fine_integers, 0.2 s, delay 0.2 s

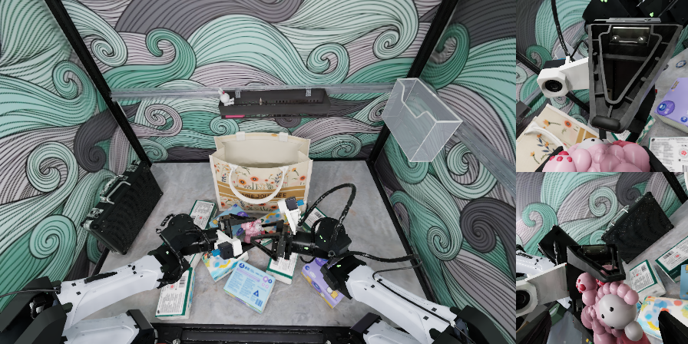R 213 -25 258, 20 98 2, 70 -13 -70, 93. L 222 -13 255, 21 -98 0, -69 -15 -71, 61. Camera -65 -48 802, 68 4 -73, 2 -100 -4
21256,-2516,25759,-15376,-4745,-7796,9300,22172,-1258,25526,9419,-17436,18968,6149

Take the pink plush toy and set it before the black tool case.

20591,-8989,25470,-15555,-4787,-7321,9380,24214,5186,24234,11502,-18240,18790,2092
